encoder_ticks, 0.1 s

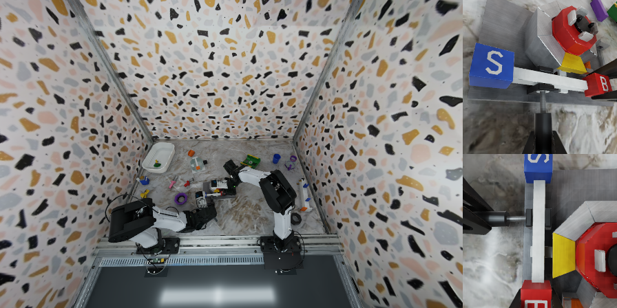R joints 37 111 70 -37 -27 -55, 266 -14 42, -11 48 -87, 99 9 -7, 22. L joints -69 90 24 15 -36 -74, 202 52 30, 74 -27 -61, 8 -87 49, 14. Camera -138 -48 898, 64 -2 -77, -1 -100 1
2466,3306,2848,1622,1738,1424,22,1264,3078,2326,2221,1634,1208,14

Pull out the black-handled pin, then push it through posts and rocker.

2470,3300,2845,1612,1747,1425,0,1298,3088,2334,2261,1613,1230,0
